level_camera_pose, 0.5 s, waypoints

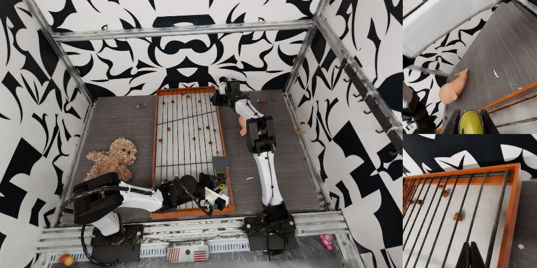R 47 899 836, -60 56 57, 79 50 34, 0. L 72 831 336, 88 27 40, -4 86 -50, 21. Camera 980, -1 83 56, 100 1 0
R512725459440556557579550534000 L518708334588527540496586450021

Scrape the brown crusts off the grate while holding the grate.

R513731458443562554582549530000 L515714365588530537493585448000
